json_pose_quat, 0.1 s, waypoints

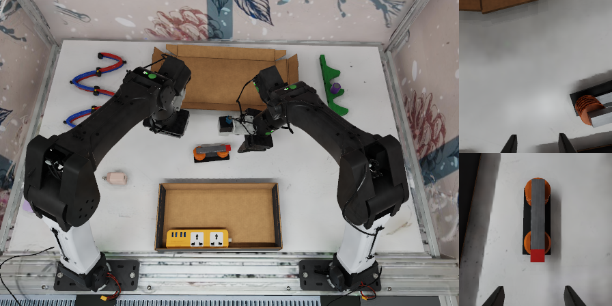R 338 -52 84, -6 52 -85, 99 14 1, 51. L 363 132 97, 12 -2 -99, -24 -97 -1, 35. Camera -12 -4 847, 38 -2 -92, 0 -100 2
{"right": {"position": [0.338, -0.052, 0.084], "rotation": [0.201, -0.631, -0.726, -0.185], "gripper": 0.051}, "left": {"position": [0.363, 0.132, 0.097], "rotation": [0.002, 0.991, -0.123, 0.060], "gripper": 0.035}}

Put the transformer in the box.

{"right": {"position": [0.341, -0.005, 0.073], "rotation": [0.205, -0.639, -0.714, -0.199], "gripper": 0.052}, "left": {"position": [0.370, 0.162, 0.102], "rotation": [-0.003, 0.997, -0.018, 0.078]}}
